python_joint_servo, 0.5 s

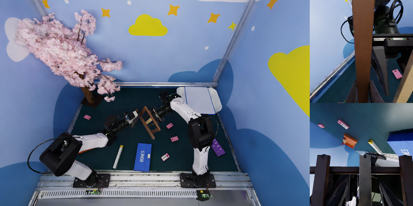R joints 25 113 94 -65 -55 68, 302 -17 175, -27 78 -56, -72 -55 -42, 48. L joints -31 88 32 57 22 25, 332 30 215, 60 -80 1, -72 -54 -43, 18. Camera -135 -51 894, 63 -1 -78, 0 -100 1
right.servo_j([0.431, 1.964, 1.648, -1.126, -0.969, 1.189])
right.gripper.move(0.048)
left.servo_j([-0.548, 1.531, 0.550, 0.992, 0.383, 0.431])
left.gripper.move(0.018)

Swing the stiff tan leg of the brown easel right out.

right.servo_j([0.433, 1.927, 1.615, -1.096, -0.958, 1.214])
left.gripper.move(0.000)
